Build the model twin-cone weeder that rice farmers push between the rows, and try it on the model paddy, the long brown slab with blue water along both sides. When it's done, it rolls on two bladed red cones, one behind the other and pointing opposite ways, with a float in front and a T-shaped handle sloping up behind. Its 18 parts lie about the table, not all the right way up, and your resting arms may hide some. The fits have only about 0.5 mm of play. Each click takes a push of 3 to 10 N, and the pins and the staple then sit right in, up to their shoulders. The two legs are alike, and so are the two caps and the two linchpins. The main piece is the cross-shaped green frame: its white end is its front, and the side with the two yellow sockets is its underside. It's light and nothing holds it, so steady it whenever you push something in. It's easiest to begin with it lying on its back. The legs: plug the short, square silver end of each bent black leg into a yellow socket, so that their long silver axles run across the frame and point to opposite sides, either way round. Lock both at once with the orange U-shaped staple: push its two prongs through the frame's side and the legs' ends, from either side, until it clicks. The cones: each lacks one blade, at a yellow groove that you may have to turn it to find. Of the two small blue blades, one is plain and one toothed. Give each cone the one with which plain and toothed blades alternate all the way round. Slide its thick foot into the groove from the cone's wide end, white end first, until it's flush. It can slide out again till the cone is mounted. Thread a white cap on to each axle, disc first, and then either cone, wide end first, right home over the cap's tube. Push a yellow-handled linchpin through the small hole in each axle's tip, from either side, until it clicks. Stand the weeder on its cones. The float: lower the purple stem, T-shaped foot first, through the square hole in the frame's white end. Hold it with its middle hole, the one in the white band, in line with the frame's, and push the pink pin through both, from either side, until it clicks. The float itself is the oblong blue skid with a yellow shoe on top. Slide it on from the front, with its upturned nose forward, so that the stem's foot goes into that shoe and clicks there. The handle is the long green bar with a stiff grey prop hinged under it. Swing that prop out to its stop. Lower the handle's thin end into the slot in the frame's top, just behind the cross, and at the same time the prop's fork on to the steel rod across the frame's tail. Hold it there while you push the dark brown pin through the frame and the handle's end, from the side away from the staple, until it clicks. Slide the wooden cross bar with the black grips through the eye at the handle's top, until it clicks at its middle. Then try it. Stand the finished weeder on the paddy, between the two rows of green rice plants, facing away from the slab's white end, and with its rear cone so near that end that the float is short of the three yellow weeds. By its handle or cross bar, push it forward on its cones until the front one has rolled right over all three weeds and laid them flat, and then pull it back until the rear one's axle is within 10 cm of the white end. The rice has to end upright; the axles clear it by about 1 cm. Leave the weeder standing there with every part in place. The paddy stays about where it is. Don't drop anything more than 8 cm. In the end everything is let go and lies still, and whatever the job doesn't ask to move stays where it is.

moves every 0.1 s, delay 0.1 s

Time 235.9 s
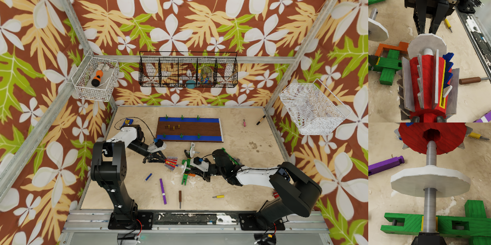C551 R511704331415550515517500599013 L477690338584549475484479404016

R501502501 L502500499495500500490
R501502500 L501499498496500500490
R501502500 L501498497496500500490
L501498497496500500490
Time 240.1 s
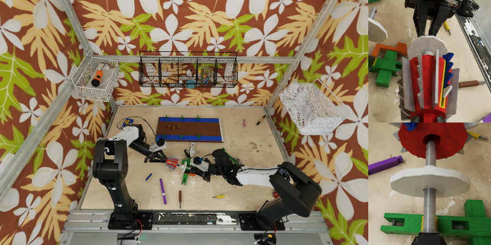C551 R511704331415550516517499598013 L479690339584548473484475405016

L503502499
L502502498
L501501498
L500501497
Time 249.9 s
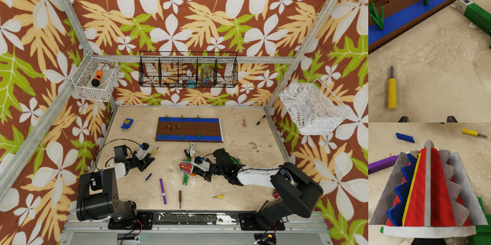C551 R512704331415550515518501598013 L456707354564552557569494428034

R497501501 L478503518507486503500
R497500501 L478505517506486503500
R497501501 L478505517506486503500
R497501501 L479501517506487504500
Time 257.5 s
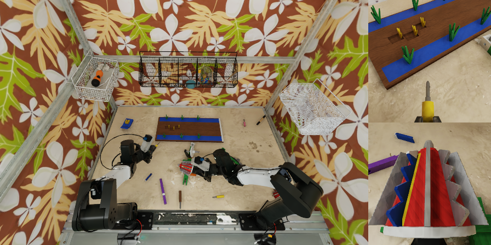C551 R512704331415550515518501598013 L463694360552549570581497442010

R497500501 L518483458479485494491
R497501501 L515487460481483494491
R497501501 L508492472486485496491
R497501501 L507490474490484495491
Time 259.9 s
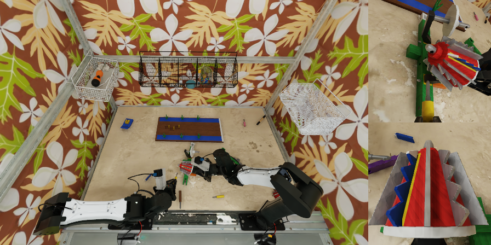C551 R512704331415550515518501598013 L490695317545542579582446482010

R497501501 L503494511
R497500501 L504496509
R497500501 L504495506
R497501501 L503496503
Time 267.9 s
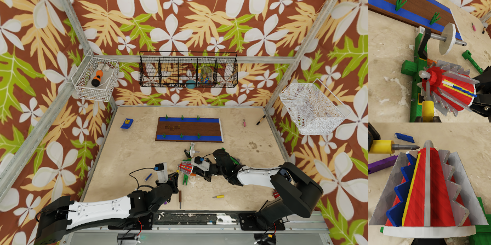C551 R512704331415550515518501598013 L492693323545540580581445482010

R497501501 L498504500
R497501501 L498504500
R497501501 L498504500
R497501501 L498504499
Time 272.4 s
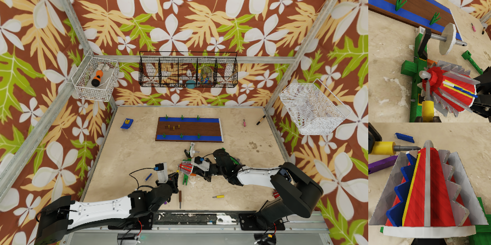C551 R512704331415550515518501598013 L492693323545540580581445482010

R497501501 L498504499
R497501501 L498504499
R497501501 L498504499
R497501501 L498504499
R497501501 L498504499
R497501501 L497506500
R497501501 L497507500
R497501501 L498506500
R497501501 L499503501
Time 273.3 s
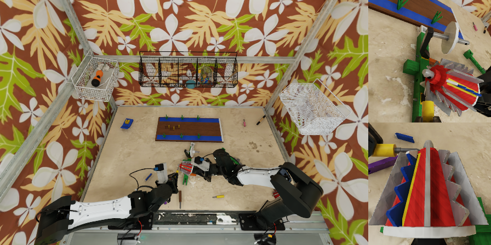C551 R512704331415550515518501598013 L492695323544540580582445482010

R497501501
R497501501
R497501501
R497500501
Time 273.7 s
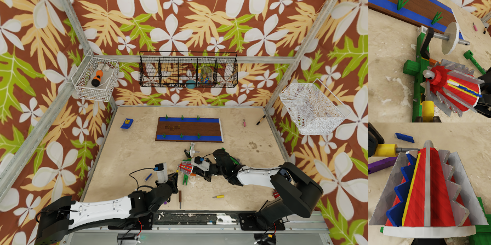C551 R512704331415550515518501598013 L492694323544540580582445482010

R497501501
R497501501
R497500501
R497501501
R497501501 L501498499
R497501501 L502496498
R497501501 L502496499
R497501501 L501496499
R497501501 L501496500
R497501501 L501496500
R497501501 L501496500
R497501501 L501496500
R497501501 L501495500
R497501501 L501495500
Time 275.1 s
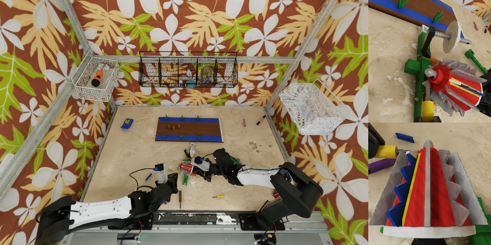C551 R512704331415550515518501598013 L491695323544540580582446482010

R497500501 L501495500
R497501501 L502495500
R497501501 L502495500
R497501501 L502495500
R497500501 L502494500
R497501501 L502494500
R497501501 L501494501
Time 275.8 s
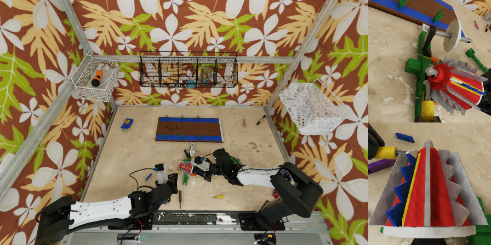C551 R512704331415550515518501598013 L492695323544541580582446482010

R497501501 L501495501
R497501501 L501495501
R497500501 L501495501
R497500501 L501495501
R498501501 L501495501
R497501501 L501495501
R497501501 L501494501
R497501501 L501494501
R497500501 L501495501
R498501501 L500497500
R497501501 L500498500
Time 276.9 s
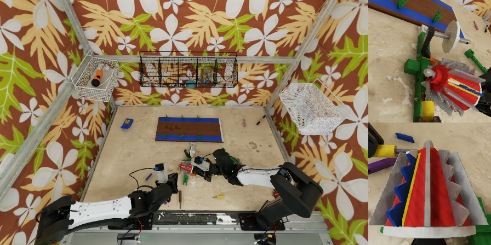C551 R512704331415550515518501598013 L492695323544541580582446482010

R497501501 L500498500
R497501501 L501497502
R497500501 L502495503
R497501501 L503495505
R497500501 L504495507
R497500501 L503496506
R497501501 L504494504
R497501501 L505493501
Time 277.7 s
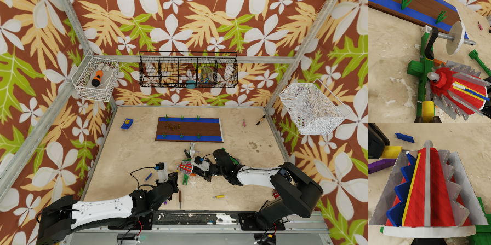C551 R512704331415550515518501598013 L491696324542543580584448484010

R497500501 L505492501501501497490
R497500501 L504492501501500497491
R497501501 L504492501501501497491
R497501501 L504493501501500497491
R497501501 L504493502
R497500501 L504493501
R497501501 L503493502
R497501501 L503492502501500497490
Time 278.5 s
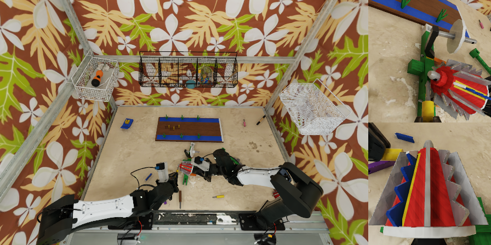C551 R512704331415550515518501598013 L492696325542543580584448484010

R497501501 L503492502501500497490
R497501501 L504492501501500497491
R497500501 L504492501501501497491
R497501501 L504493501501500497490
R497501501 L503493502
R497500501 L503493501
R497501501 L503493502
R498501501 L503493501
R497501501 L503493501
R497501501 L503493501
R497500501 L503493502
R497500501 L503493502
R497501501 L503493502
R497501501 L503494501
R497501501 L503495501
R497501501 L503495501
R497501501 L502495503
R497501501 L502496505
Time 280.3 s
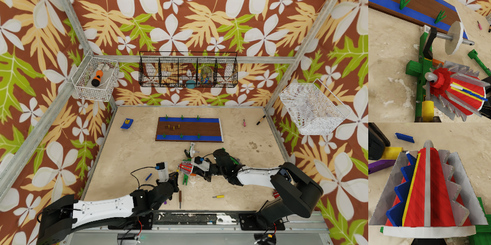C551 R512704331415550515518501598013 L492695325542542580583447484010

R497500501 L503496504
R497500501 L503497503
R497501501 L504496501
R497501501 L503496501
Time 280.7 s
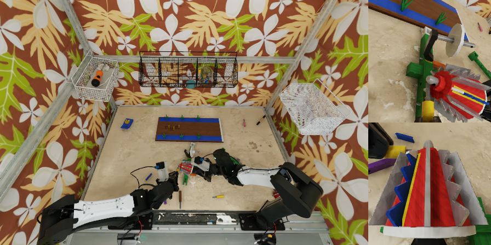C551 R512704331415550515518501598013 L492695325542542581583447484010

R497501501 L503496501
R497501501 L503496501
R498500501 L503496501
R497501501 L503496501
R497501501 L503496501
R497501501 L503496501
R497500501 L503496501
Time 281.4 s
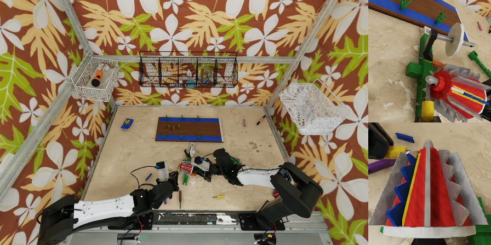C551 R512704331415550515518501598013 L492695326542542580583447484010

R497501501 L502496501
R497500501 L502496501
R497501501 L502496501
R497501501 L502496500
R497501501 L502496500
R497501501 L502496501
R498501501 L502496500
R497501501 L502496500
R497500501 L502496501
R497501501 L502496501
R497501501 L502496500
R497501501 L502496500
R497501501 L502496500
R497501501 L502496501
R496501492500496501490 L501494504501499498490
R495502483498492501490 L501492508502498498490
R493503475497488501490 L500489512503496497491
R492504468496485501490 L501486514504496496490
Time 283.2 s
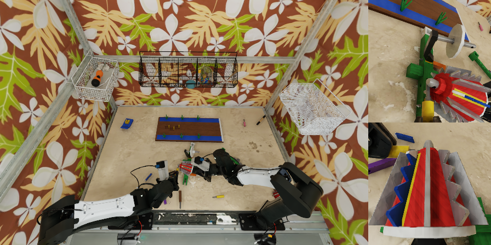C551 R512704331415550515518500598013 L492695327541542581584448485010

R492504469495486502490 L502486512504497495490
R492503471495487502490 L504486511504498495490
R492503462493483503490 L504483509504498494490
R490504452492478503490 L504480510505497493490
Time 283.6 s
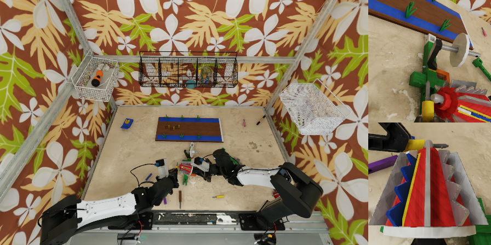C551 R512704331415550515517500599013 L491695329538542582585449487010

R490504442490474504490 L503475512506495491490
R490505433489470504490 L502471513508494490490
R490504436488471504490 L503471512508495490490
R492504442489474504490 L505473509507497490490
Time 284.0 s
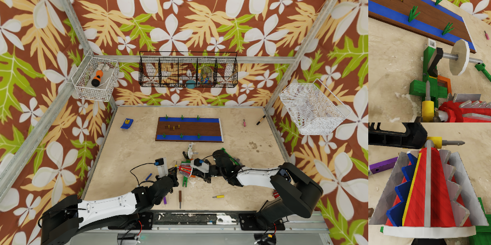C551 R511704329414550512514500599013 L490694331536541584585449488010

R492504442489474504490 L505474509506497490490
R492504442489474504490 L505474508506497490490
R493504455491480503490 L507479505504499491490
R494503467493485502490 L508484502503501493490
R494503466493485502490 L508484502503501493490
R495503475494489502490 L509488500502502494490
R496502483496493501490 L510490498501503494490
R497502489497495501490 L510493497500504495490
R497501489497495501490 L510493498500504495490
R498501493497497501490 L509494497499504496490
R498501497498499501490 L510496496499504496490
R499500500499500501490 L510497495499505496490
R500500502499501500490 L510498494498505497490
R501501504499503500490 L510499494498506497490
R501500506499503500490 L510500493498506497490
R501500509500504500490 L511502492497506498490
R501500508500504500490 L511502492497506498490
R501500508500504500490 L511502492497506498490
R501500508500504500490 L510501492497506497490
R501500508500504500490 L510501492497506497490
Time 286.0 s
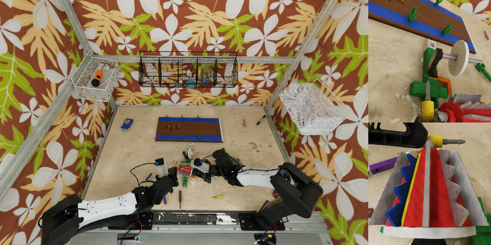C551 R511704329414550512514500599013 L490695331537541583585449487010

R501500508500504500490 L510500493498506497490
R501500508500504500490 L509499494498505497490
R501500508500504500490 L509499494498505497490
R501500508500504500490 L509499494498505497490
R501500508500504500490 L509498495499505497490
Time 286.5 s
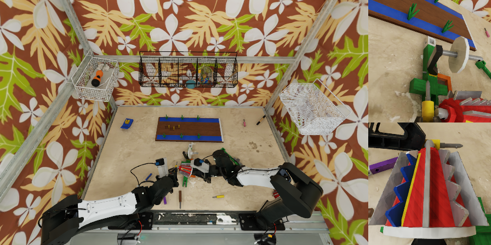C551 R511704329414550512514500599013 L491695330538542582585450487010

R501500508500504500490 L508498495499504497491
R500500507500504500490 L507497496500503497490
R500500507501503499490 L506496497500502497490
R500500507501503499490 L505496498500502497490
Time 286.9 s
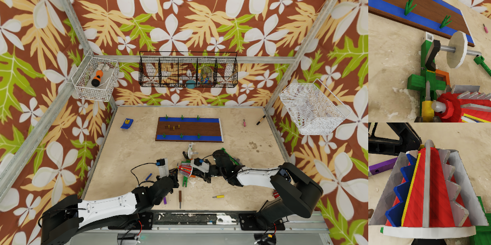C551 R511704329414550512515501599013 L492696329540544580585449485010

R500500506 L504495499500501497490
R500500507 L504495499500501497490
R500500506 L503495500501500497490
R500500506 L503495500501500497490
R500500507 L503495500501500497490
R500500506 L503495499501500497490
R500500507 L503495499500501497490
R500500507 L504495499500501497490
R500500506 L504496499500501497490
R500500507 L503495500501500497490
R500500507 L503495500501500497490
R500500506 L503495500501500497490
R500500506 L503496500500501497490
R500500507 L502496492
R500500507 L500496485
R500500506 L499496479500500498490
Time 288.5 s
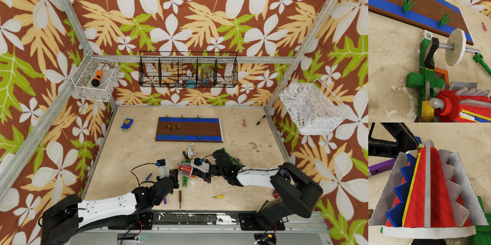C551 R511704329414550512515502599013 L492696327540544581585450485010

R500500506 L498497477
R500500506 L495500478499499500490
R500500506 L494500479
R500500506 L495501486
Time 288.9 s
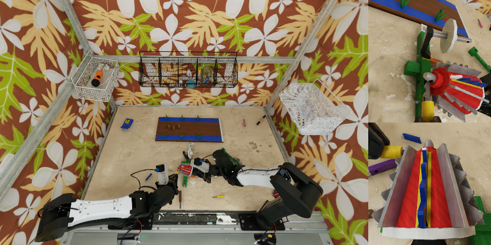C551 R511704329414550512515502599013 L492694320543541580584448483010

R500500506 L493504488498497502490
R500500506 L486507493499494506490
R500500506 L484508494500493507490
R500500506 L484507501500492508490
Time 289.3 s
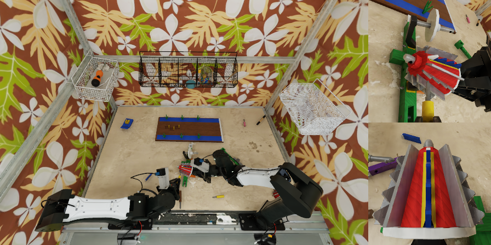C551 R511704329414550512515502599013 L495692314548542577580443481010

R500500506 L483506506501491508490
R500500506 L484505511501492508490
R500500506 L485507513502493508490
R500500506 L486509513502494508490
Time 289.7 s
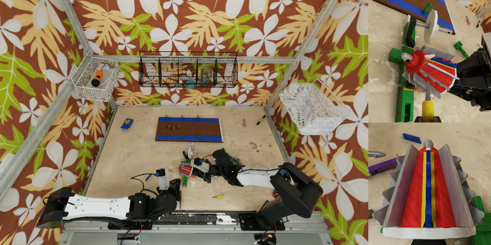C551 R511704329414550512515502599013 L495690315545542578580443484010

R500500506 L488509510502496508490
R500500506 L489509506501497507491
R500500506 L490509504501498507491
R500500506 L489509504501497507490
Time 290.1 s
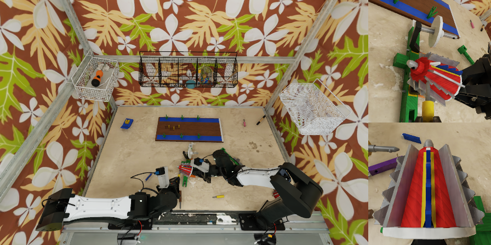C551 R511704329414550512515502599013 L494691317544542579581444485010

R500500506 L489509504501497507491
R500500506 L489509505501497507490
R500500506 L489508504501497507490
R500500506 L489508504501497506491
R500500506 L489508504501497506491
R500500506 L489508504501497506491
R500500506 L489509504501497507491
R500500506 L489509504501497507490
R500500506 L489509504501497507491
R500500506 L489508504501497506491
R500500506 L489508504501497506490
R500500506 L489508504501497506491
R500500506 L490508504501498507491
R500500506 L490509504501498507491
R500500506 L490509503501498506491
R500500506 L490508503501498506491
R500500506 L491508502501498506490
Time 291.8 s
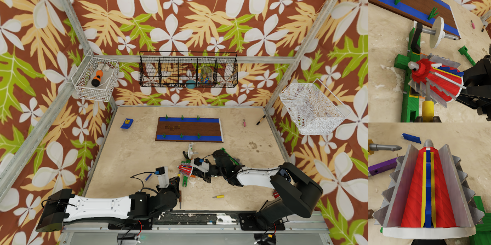C551 R511704329414550512516502599013 L494691317543542580582445485010

R500500506 L491509502501498506490
R500500506 L491509502500498506491
R500500506 L490508503501498506491
R500500506 L491508502501498506490
R500500506 L491509502501498506490
R500500506 L491509502500498506491
R500500506 L491508503501498506491
R500500506 L491508502501498506490
R500500506 L491508502501498506490
R500500506 L490508503501498506490
R500500506 L491508503501498505491
R500500506 L491508502501498506491
R500500506 L491509502500498506491
R500500506 L491508502500498506491
R500500506 L491508502501498505491
R500500506 L491508502501498505490
R500500506 L491508502500498506491
R500500506 L491509502500498506491
R500500506 L491508502500498506491
R500500506 L491508502501498505491
R500500506 L491508503501498505490
R500500506 L491508503501498506491
R500500506 L491509502500498506490
R500500506 L491508502500498506491
R500500506 L491508502500498505491
R500500506 L490509504500497506490
R500500506 L489511506500497506491
R500500506 L488512507500497507490
R500500506 L488512507500497507491
R500500506 L490512505500498506491
R500500506 L491511503500499506491
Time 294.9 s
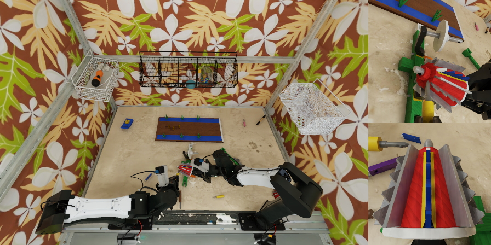C551 R511704329414550512516502599013 L493691319541543581583445487010

R500500506 L491511502500499506491
R500500506 L491512501500499506491
R500500506 L491512502500499506490
R500500506 L491511502500499506491
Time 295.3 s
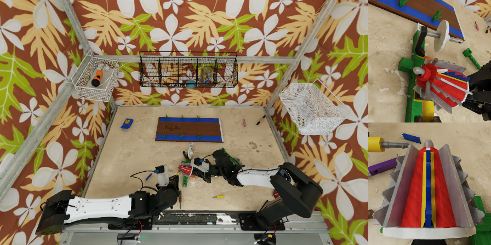C551 R511704329414550513516502599013 L493691319541543580583446487010

R500500506 L491512502500499506491
R500500506 L490512501500499506491
R500500506 L490512501500498506491
R500500506 L490512501500498506490
R500500506 L490513501500498506490
R500500506 L490512501500498506490
R500500506 L490512501500498506491
R500500506 L490512501500498506491
R500500506 L490511501500498505491
R500500506 L490511501500498505490
R500500506 L490511501500498506491
R500500506 L490512501500498506491
R500500506 L490512501500498506490
R500500506 L490511501500498505490
R500500506 L490511501500498505490
R500500506 L490511501500498505491
R500500506 L490512501500498506490
R500500506 L490512501500498506491
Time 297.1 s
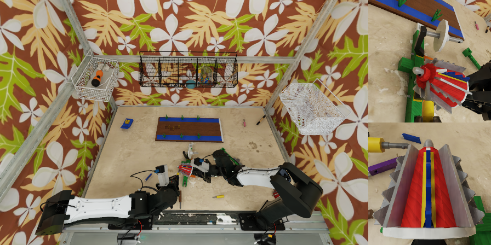C551 R511704329414550513516502599013 L493692319541544580583446487010

R500500506 L491510501500498505490
R500500506 L492508502501498504491
R500500506 L492508502501498504491
R500500506 L492507502501498504491
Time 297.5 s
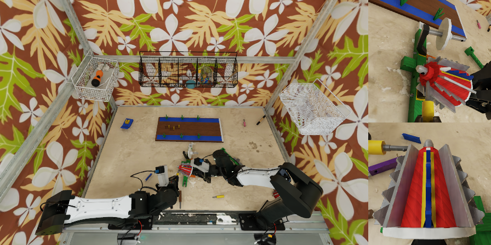C551 R511704329414550513516502599013 L492693319540544580584447487010

R500500506 L493505502501498503491
R500500506 L493505502501498503490
R500500506 L493505502501498504490
R500500506 L492507504501498504490
R500500506 L490508506502497505491
R500500506 L489509507502497505491
R500500506 L492507505502498504491
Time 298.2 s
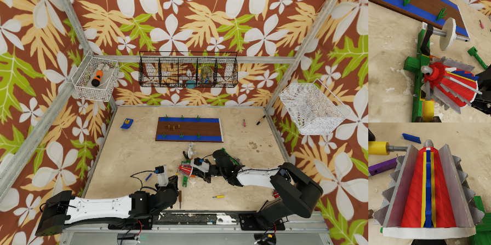C551 R511704329414550513516502599013 L491694320539545581585449488010

R500500506 L494504504501498503491
R500500506 L495503503501499503491
R500500506 L495503502
R500500506 L496503502
